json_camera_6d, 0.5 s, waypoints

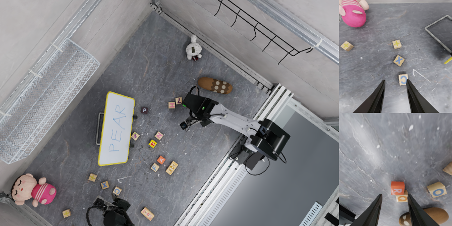R 149 8 1173, 3 9 100, -55 -83 9, 52. L -254 375 1103, -52 -34 78, 61 -79 6, 45. Camera 1210, 0 -8 -100
{"right": {"position": [0.149, 0.008, 1.173], "rotation": [-0.838, 0.546, -0.022, -0.546, -0.833, 0.092], "gripper": 0.052}, "left": {"position": [-0.254, 0.375, 1.103], "rotation": [-0.601, -0.506, -0.619, 0.605, -0.794, 0.061], "gripper": 0.045}}

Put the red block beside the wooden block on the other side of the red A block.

{"right": {"position": [0.144, 0.008, 1.198], "rotation": [-0.847, 0.530, -0.034, -0.531, -0.845, 0.064], "gripper": 0.052}, "left": {"position": [-0.254, 0.375, 1.103], "rotation": [-0.602, -0.505, -0.619, 0.605, -0.794, 0.060], "gripper": 0.044}}
